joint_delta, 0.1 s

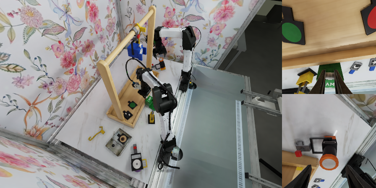R joints -12 103 89 -86 11 51, 277 -394 150, -22 -15 -96, -85 -45 26, 69. L joints -46 121 101 -73 2 -34, 265 16 86, -6 2 -100, -22 -98 -1, 19. Camera 92 508 883, 22 -52 -83, -92 -38 -1

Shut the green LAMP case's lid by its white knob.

R500500501500500500501 L497494493503499497493
